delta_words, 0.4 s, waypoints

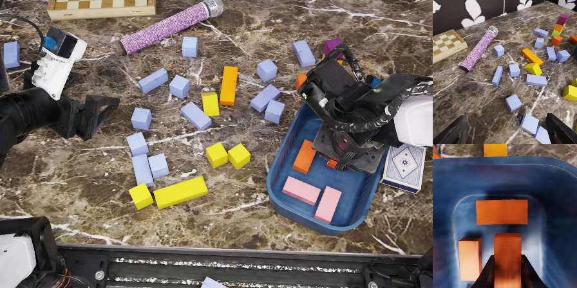R 216 651 359, 14 94 32, 89 3 -45, 28. L -203 550 416, 53 51 68, 79 0 -61, 84. Camera 702, 0 87 50, 100 0 0

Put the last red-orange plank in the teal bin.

R down 27 near 1 tipnear 1 close 12 L right 0 close 1
